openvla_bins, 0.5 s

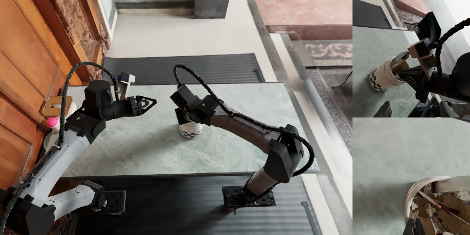R 38 -18 841, -15 -3 99, 95 -29 14, 5. L -95 -53 711, 81 -23 54, 56 -1 -83, 55. Camera 892, 1 -51 -86

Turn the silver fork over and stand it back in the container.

146 112 119 104 97 113 0 128 128 128 128 128 128 153
